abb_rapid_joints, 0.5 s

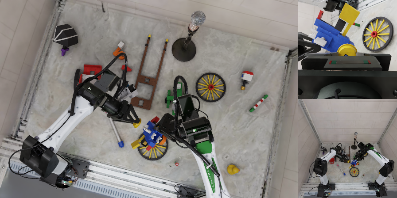R joints 30 101 101 -82 -32 47, 253 -53 228, -18 50 -84, 29 85 44, 32. L joints -20 102 80 -64 61 -22, 262 51 196, -29 -83 -48, -14 53 -83, 35. Camera 236 -15 1139, 13 3 -99, 24 -97 0
T_ROB_R: MoveAbsJ [30.1,101.3,100.7,-82.2,-32.0,47.2], vmax, fine, tool0;
T_ROB_R: g_MoveTo 31.8;
T_ROB_L: MoveAbsJ [-19.9,102.5,80.2,-64.4,61.1,-22.0], vmax, fine, tool0;
T_ROB_L: g_MoveTo 34.9;

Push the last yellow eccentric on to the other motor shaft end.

T_ROB_R: g_MoveTo 19.2;
T_ROB_L: MoveAbsJ [-20.3,102.1,79.7,-61.7,62.7,-24.6], vmax, fine, tool0;
T_ROB_L: g_MoveTo 22.6;
